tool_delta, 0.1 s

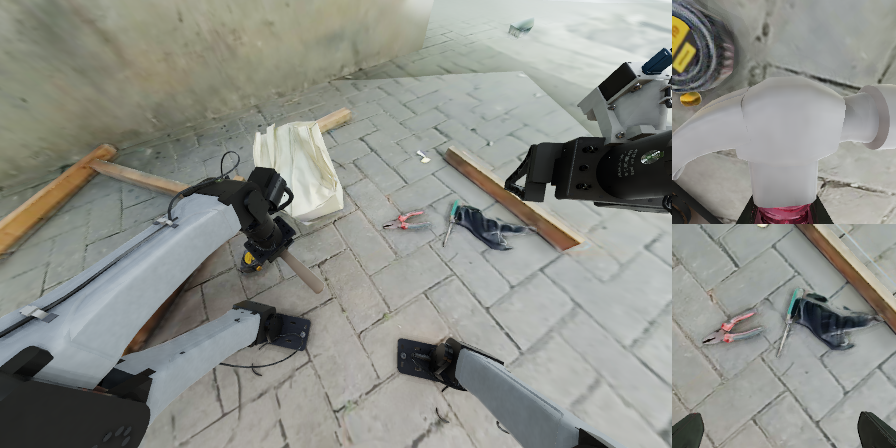R 292 246 175, 9 88 47, 98 -1 -19, 92. L -186 462 165, -6 100 1, 68 3 73, 26. Camera 551, -8 89 46, 100 9 0

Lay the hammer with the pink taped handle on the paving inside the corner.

R500500500 L512506487498505500474
